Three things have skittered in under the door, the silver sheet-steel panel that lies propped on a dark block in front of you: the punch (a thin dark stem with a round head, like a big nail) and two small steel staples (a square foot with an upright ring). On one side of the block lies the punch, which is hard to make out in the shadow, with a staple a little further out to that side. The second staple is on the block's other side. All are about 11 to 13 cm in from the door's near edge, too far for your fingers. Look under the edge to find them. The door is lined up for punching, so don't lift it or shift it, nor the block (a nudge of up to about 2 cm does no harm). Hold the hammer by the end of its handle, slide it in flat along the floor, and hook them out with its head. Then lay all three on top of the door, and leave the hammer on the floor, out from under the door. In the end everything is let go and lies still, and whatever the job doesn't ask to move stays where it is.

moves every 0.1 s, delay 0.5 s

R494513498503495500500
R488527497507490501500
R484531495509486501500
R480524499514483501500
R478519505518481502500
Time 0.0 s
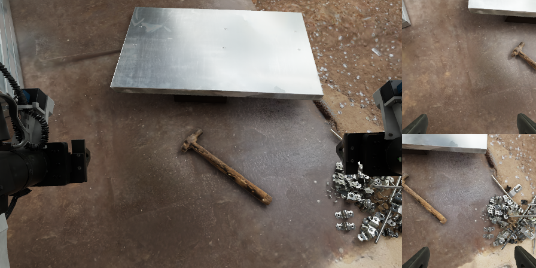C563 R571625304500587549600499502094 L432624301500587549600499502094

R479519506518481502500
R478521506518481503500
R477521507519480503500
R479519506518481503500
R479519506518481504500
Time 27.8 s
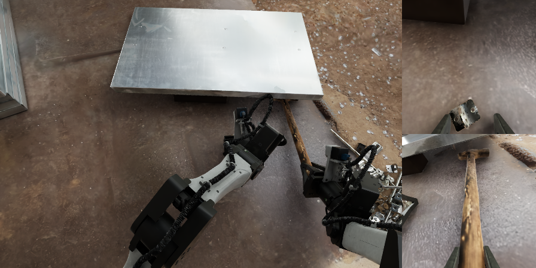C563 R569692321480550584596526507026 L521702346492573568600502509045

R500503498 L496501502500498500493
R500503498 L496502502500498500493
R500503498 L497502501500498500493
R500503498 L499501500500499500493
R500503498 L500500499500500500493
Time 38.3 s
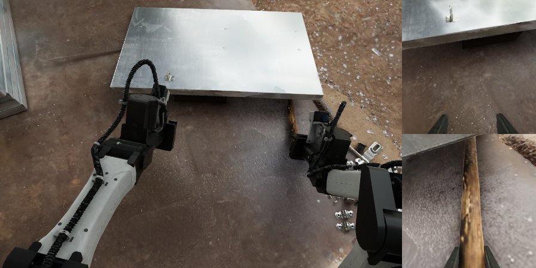C563 R567701349484560578596527498026 L471670341516575565597500476052

R484474518514479500490 L501487494
R482474520514477500490 L500493495
R481474517514479500490 L499500496
R482474512514481499490 L498505497
R483475509514484499490 L498505497
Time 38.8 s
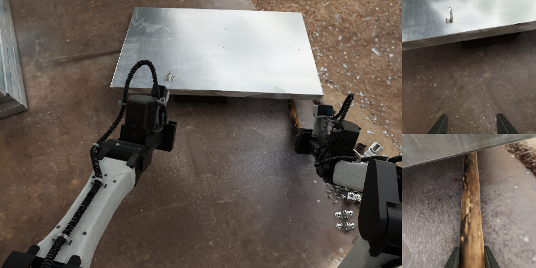C563 R570701353476560577595531506026 L471668341516573566597500476052

R484475509515486499490 L498504497
R485475510515486499490 L498504498
R485475509515486499490 L498503498
R486475510514487499490 L499502499
R489475511514490499490
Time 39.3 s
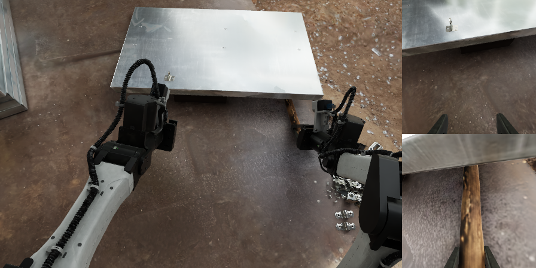C563 R569701355469560574594532514026 L472665340517572568597500475052

R493477511512493499490
R496479511511496499490
R498481511510498499490
R500484510508499499490
R501487508506500499490
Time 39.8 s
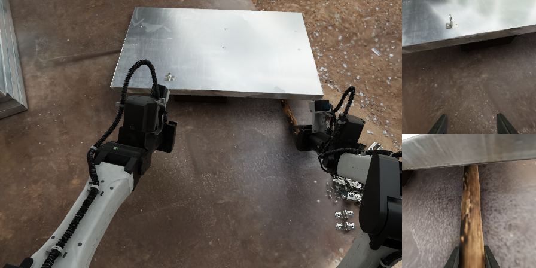C563 R566700355462557573592532522026 L471666340516573567597500476052

R501491506504501499490
R501494503
R502497501
R502499500
hold
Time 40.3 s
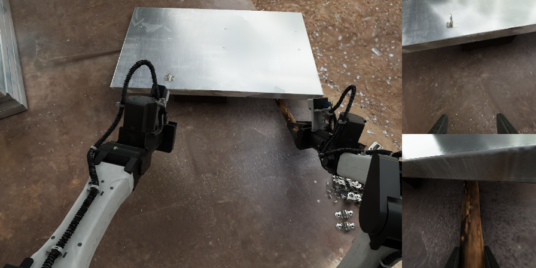C563 R565696357459551575591530529026 L471666339516573567597501476052

R502501498
R502502498498502501490
R501502498498502501490
R501502498498502501490
R501502498
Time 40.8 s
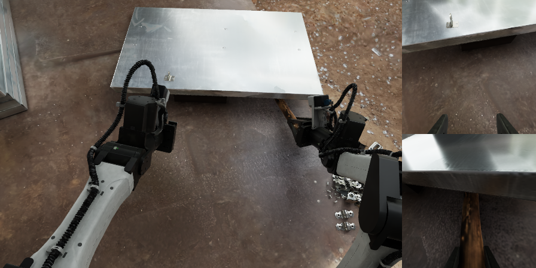C563 R565694358459549577591528531026 L471666339516573567597501476052

R501502498
R501502498
R500502487498501501490
R500502476497501502490
R496502466497501502490
R493503462497500502490
R488504462
R486505463
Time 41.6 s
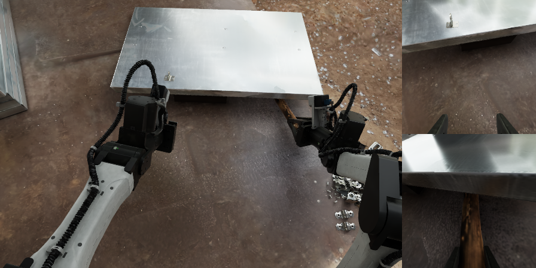C563 R565694358459549577591529530026 L471666339516573567597501476052

R484505463
R483504463
R481503462497498499490
R481502461497497499490
R482502459496496499490
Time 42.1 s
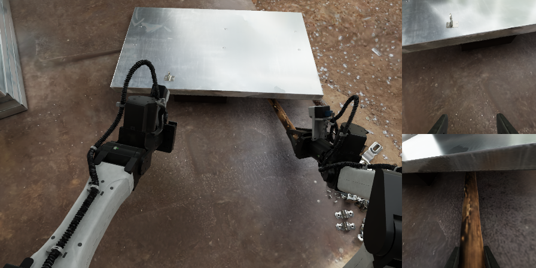C563 R562692346459550577591531528026 L471666339516573567597501476052

R482502457496496499490
R483504457495495499490
R484506456494494499490
R489509460494490499490
R492512460494485498490
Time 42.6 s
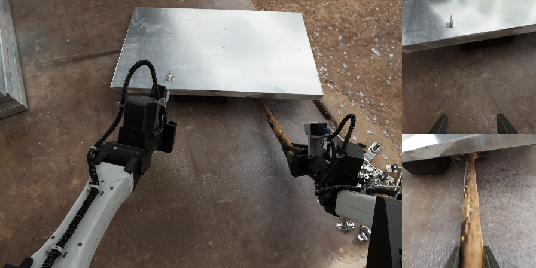C563 R555690331459550576591531528026 L471666339516573567597501476052

R492515462494480499490
R491517461493477500490
R483518463493476501490
R475518465492475502490
R468518466491476503490
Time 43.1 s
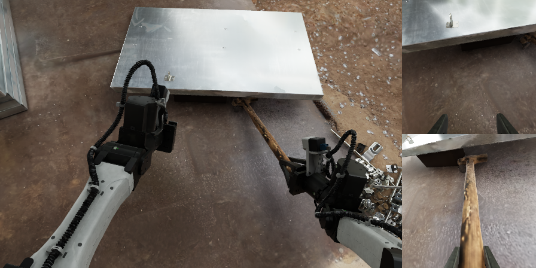C563 R552685320456550574589529534026 L471666339516573567597501476052

R463518465490476504490
R467518467489480505490
R474518470489485506490
R481515479488495507490
R483512487486503508490
